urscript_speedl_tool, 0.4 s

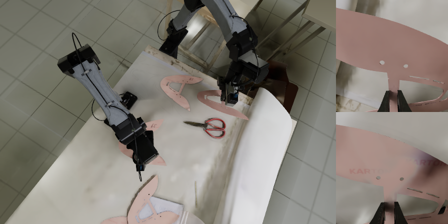R -105 706 91, 3 100 -2, -100 3 -7, 15. L 244 656 277, -11 87 -47, -98 -3 19, 13. Camera 787, 0 95 31, 100 0 0

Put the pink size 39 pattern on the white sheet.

speedl(in_tool([-0.103, -0.099, 0.003, -0.01, 0.00, 0.35]), a=5) # right
rq_move(234) # right
speedl(in_tool([0.000, 0.000, 0.000, 0.00, 0.00, 0.00]), a=5) # left
rq_move(240) # left
